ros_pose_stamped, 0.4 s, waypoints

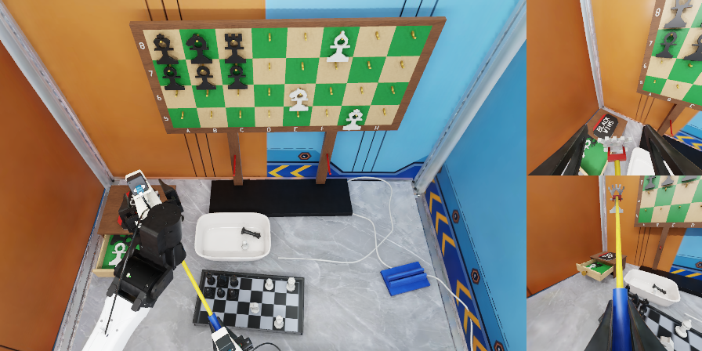R 198 105 222, 85 53 -2, 53 -85 4, 18. L 419 254 463, 86 49 -16, 49 -87 0, 75. Camera 4 -18 1129, 57 1 -82, 1 -100 -1
right_pose: {position: {x: 0.1981, y: 0.1053, z: 0.2221}, orientation: {x: -0.682, y: -0.209, z: -0.677, w: 0.181}}
right_gripper: {position: 0.0181}
left_pose: {position: {x: 0.4191, y: 0.2538, z: 0.4631}, orientation: {x: -0.736, y: -0.193, z: -0.627, w: 0.167}}
left_gripper: {position: 0.0746}

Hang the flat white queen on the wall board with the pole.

right_pose: {position: {x: 0.1981, y: 0.1053, z: 0.2222}, orientation: {x: -0.682, y: -0.209, z: -0.677, w: 0.180}}
right_gripper: {position: 0.0000}
left_pose: {position: {x: 0.3853, y: 0.2805, z: 0.4858}, orientation: {x: -0.750, y: -0.182, z: -0.612, w: 0.174}}
left_gripper: {position: 0.0747}
